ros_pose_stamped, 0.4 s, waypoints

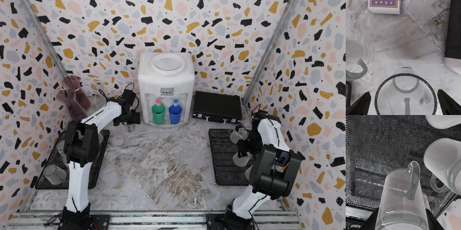R 279 -412 114, -3 0 -100, 26 -97 -1, 60. L 496 189 69, 38 8 -92, 16 -99 -2, 97. Camera -127 -31 872, 65 -3 -76, -1 -100 4
right_pose: {position: {x: 0.2787, y: -0.4118, z: 0.1136}, orientation: {x: -0.991, y: -0.132, z: 0.013, w: 0.003}}
right_gripper: {position: 0.0598}
left_pose: {position: {x: 0.4963, y: 0.1886, z: 0.0688}, orientation: {x: -0.977, y: -0.077, z: -0.197, w: 0.027}}
left_gripper: {position: 0.0970}

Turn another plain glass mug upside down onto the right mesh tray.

right_pose: {position: {x: 0.2848, y: -0.4150, z: 0.0785}, orientation: {x: -0.991, y: -0.136, z: 0.000, w: -0.003}}
right_gripper: {position: 0.0444}
left_pose: {position: {x: 0.5032, y: 0.1870, z: 0.0524}, orientation: {x: -0.978, y: -0.074, z: -0.197, w: 0.021}}
left_gripper: {position: 0.0983}
